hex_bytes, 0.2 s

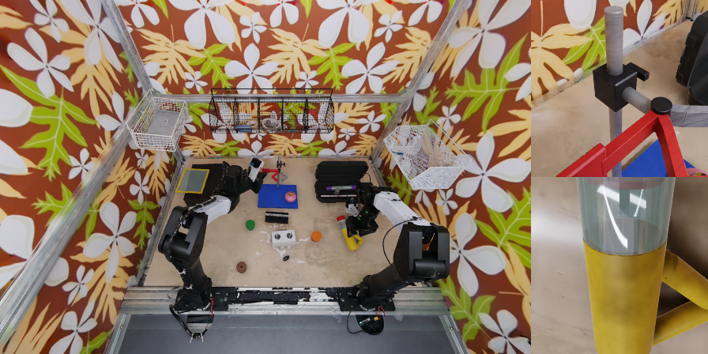R 367 820 352, -8 98 -16, 98 10 14, 49. L -9 704 583, 71 26 66, 68 1 -73, 0. Camera 896, -1 78 63, 100 1 0

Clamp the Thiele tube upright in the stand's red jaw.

8018048C980080080079E800800800800800800FFF
